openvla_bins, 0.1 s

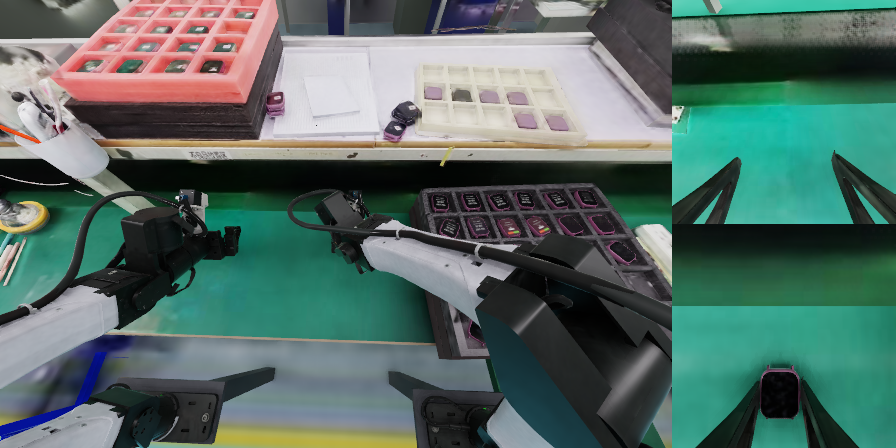R 44 36 604, 6 -1 100, 100 2 -6, 39. L -286 15 551, 3 -34 94, 100 2 -3, 92. Camera 565, -2 -48 -88

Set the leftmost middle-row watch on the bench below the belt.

128 128 128 128 128 128 101 128 128 128 128 128 128 245
